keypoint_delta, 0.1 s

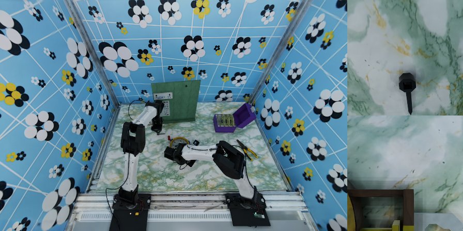R 99 868 378, 38 81 45, 76 0 -65, 15. L -122 833 555, 1 100 2, 4 -2 100, 28. Camera 893, -1 77 64, 100 2 0

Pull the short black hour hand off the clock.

R501500499512502489488502509 L531471475513501500486501495
